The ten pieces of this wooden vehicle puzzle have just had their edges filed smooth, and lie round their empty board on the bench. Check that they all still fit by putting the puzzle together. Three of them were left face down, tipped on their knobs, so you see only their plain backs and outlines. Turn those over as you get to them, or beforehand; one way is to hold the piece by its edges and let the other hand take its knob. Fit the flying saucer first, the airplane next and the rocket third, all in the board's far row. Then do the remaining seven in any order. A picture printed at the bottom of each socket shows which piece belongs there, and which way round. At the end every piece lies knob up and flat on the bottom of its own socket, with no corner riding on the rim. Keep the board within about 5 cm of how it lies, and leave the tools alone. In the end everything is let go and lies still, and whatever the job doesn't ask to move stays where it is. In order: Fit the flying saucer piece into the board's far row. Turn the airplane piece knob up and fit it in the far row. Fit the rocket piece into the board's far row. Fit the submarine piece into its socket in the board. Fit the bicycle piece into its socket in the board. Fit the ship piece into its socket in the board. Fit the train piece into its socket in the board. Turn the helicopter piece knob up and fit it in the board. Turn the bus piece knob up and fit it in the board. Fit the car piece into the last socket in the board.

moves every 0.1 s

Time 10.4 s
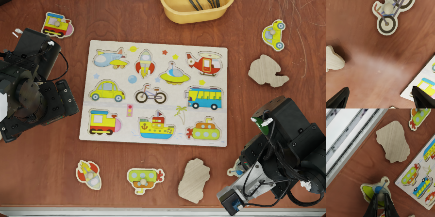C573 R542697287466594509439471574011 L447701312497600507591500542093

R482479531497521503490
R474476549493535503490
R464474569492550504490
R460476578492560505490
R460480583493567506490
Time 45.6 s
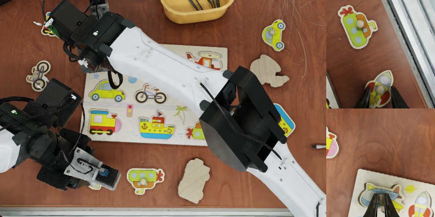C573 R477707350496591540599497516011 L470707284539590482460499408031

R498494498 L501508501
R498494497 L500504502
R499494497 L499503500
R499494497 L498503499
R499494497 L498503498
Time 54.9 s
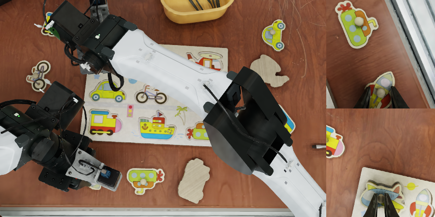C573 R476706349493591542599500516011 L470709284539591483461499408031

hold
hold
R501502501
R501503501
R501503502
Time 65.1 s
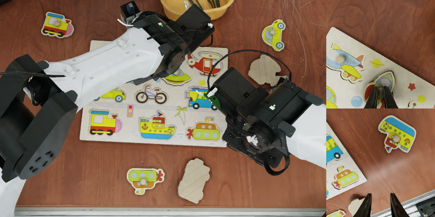C573 R546696298507599508586498450030 L495707346479590537589502546011

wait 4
L500502500
L501504501
L501505501
L501506501
L501508501
L501509500
L500509500
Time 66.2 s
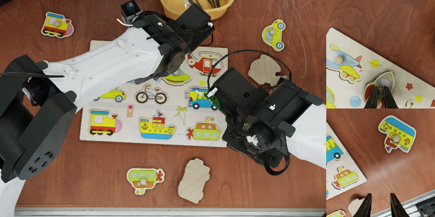C573 R546696298507599508586498450030 L496706346480590538589500546011

L500509499
L500509499
L499509499
L499509499
L499508499
L499507499
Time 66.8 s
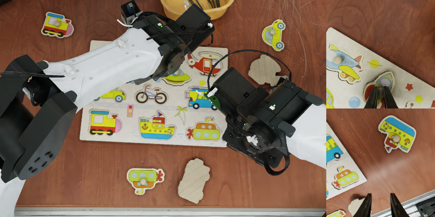C573 R546696298507599508586498450030 L496706346480590539589500546011

L499507499
L499507499
L499506499
L499504499
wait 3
L500500500500500500519
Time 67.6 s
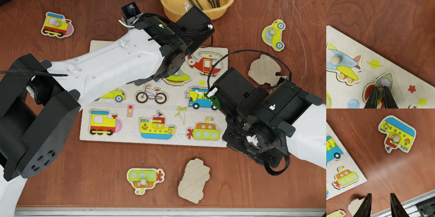C573 R546696298507599508586498450030 L496708346479590538589501546012

L500500500500500500519
L500500500500500500516
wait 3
R496497499
R493495498
R473492492499500502500 L502488502502500498500
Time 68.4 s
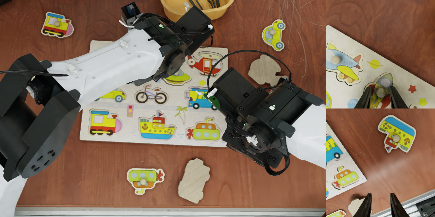C573 R545695297507599508586498450030 L495708346479590538589501546029

R454489486498500503500 L504475503505500495500
R435491481497501504500 L505464505507500493500
R428495477495503504500 L506453506509500491500
R427503475494505503500 L501454505507500492500
R427507474493506503500 L495461502505500494500
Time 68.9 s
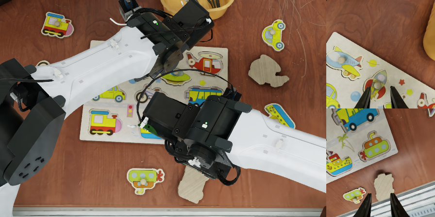C573 R519694290503600506589500454030 L496700347484589542589494546029

R430513474493506502500 L470471497501500497500
R431517475493506502500 L448477491497500500500
R446521479495505502500 L428480490495499501500
R460525484496504502500 L422479494496499499500
R478521490497504502500 L423486492496501499500
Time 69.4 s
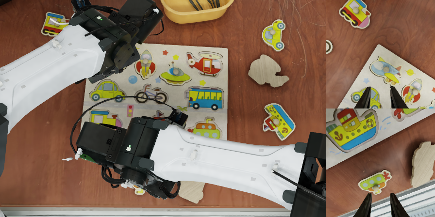C573 R499701283503600501587498451030 L476697343481591536587499549029

R486516494498503502500 L426493491496503498500
R489509496498502502500 L429500492497505498500
R493506495 L431504493498505497500
R496506494 L445509497500506497500
R497506494 L460512501502506497500
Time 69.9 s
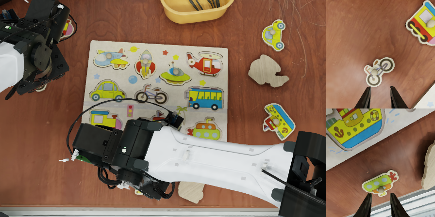C573 R496704283500600501586500449030 L441702335480595524585505552029

R497505494 L482509506504507497500
R498505494 L496505510505506497500
R498504495 L502497512506505497500
R498501496 L503494511506503498500
R498499498 L501494507505502498500
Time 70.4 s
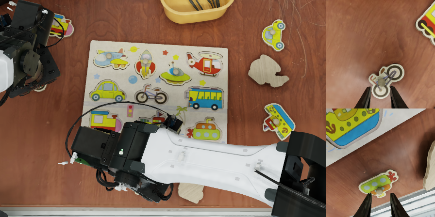C573 R496706282502600499586498449030 L439706336483595526588503547029

R498499500 L500494506504501499500
R498499501 L499494505503500499500
L499493506503500499500
L499493505503500499500
L499493505503500499500
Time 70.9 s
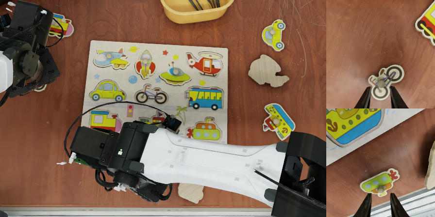C573 R496705282501600498586498449030 L439706336483595526588503547029

L500493504
L500495503
L500497502
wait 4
R500504500 L500503502
R500508500 L500507502502499500500
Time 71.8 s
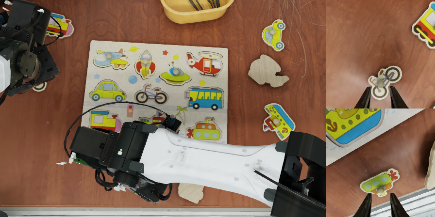C573 R496706282501600498586498449030 L439705337484594529588501547029

R500511500501499500500 L499511503
R500514499 L498516501502498499500
R501512499 L498516497
R502509498 L498514496
R502506499 L499511496
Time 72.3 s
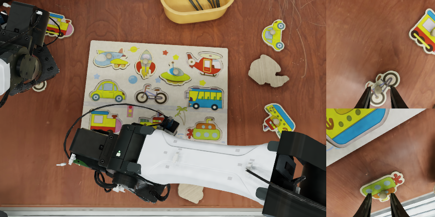C573 R495708282501600499586499449030 L438706339485593533588497547029

R503504499 L499511495
R504504499 L499511494497499501500
R504504499 L498512493497499501500
R504504499 L498511494497499501500
R502502500 L499508495
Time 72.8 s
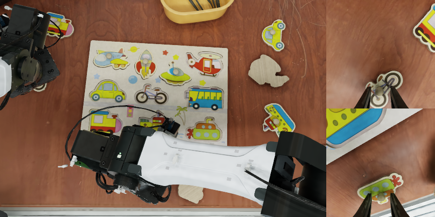C573 R495709281501600499586498449030 L438708338485594531588498548029

L500503498
hold
hold
hold
hold
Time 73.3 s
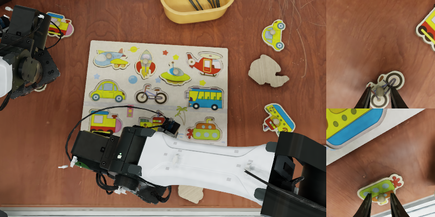C573 R495709282501600499586499449030 L438709338484594531587499548029

hold
R500499500500500500471
R500499500500500500471
R501499500500500500488
R501500500500500500490
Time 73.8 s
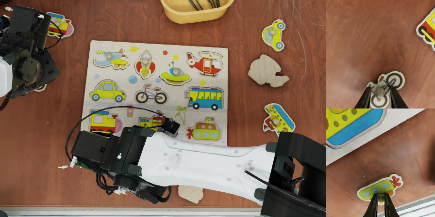C573 R495709282501600499586499449011 L438709338484594531587499549029

R501500500500500500490
R501500500500500500490
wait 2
R497486501502500504490
R493472502503500509490
R491459503504500512490
R488449504505500516490
R491459504504496512490
R496472503503493506490
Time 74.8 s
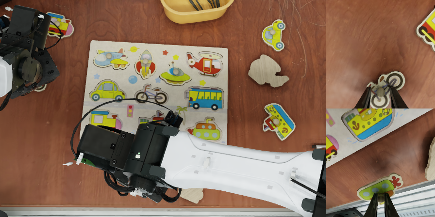C573 R494698283488599504586512451011 L438709338484594531587499549029

R505484507504475500490
R511486512506459497490
R515485517508442497490
R519485521508433496490
R521486521508426496490
